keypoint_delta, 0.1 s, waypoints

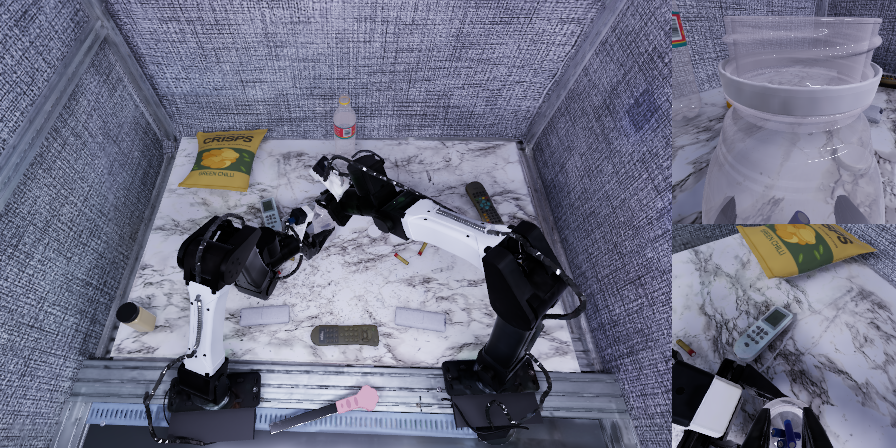R -49 702 489, -71 54 46, 55 0 84, 18. L -55 819 488, 77 8 63, 63 0 -77, 53. Camera 882, -2 86 51, 100 3 0

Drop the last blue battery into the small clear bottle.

R553484469511515501507515492 L501499499493501509505502493
